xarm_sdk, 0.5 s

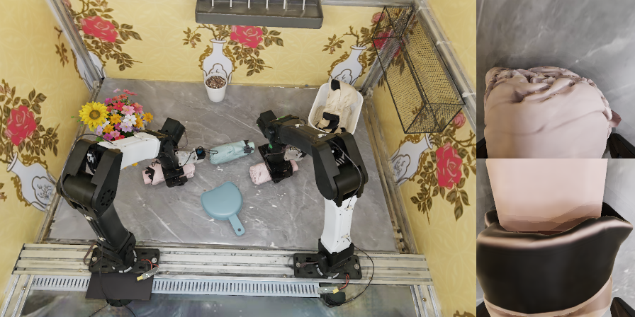R 317 -144 29, -2 1 -100, -94 -33 1, 90. L 302 185 21, 16 -10 -98, -93 -35 -12, 91. Camera -191 -14 927, 52 -1 -85, 2 -100 3
right.set_servo_cartesian([316.7, -144.4, 28.7, 179.4, 1.0, -70.8])
right.set_gripper_position(841)
left.set_servo_cartesian([302.1, 185.0, 21.3, -173.2, -8.5, -70.6])
left.set_gripper_position(850)

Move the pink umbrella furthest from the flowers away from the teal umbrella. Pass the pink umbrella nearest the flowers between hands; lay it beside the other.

right.set_servo_cartesian([317.1, -146.6, 20.0, 178.8, 0.3, -70.8])
right.set_gripper_position(224)
left.set_servo_cartesian([307.5, 184.4, 18.0, -172.3, -9.1, -70.7])
left.set_gripper_position(242)
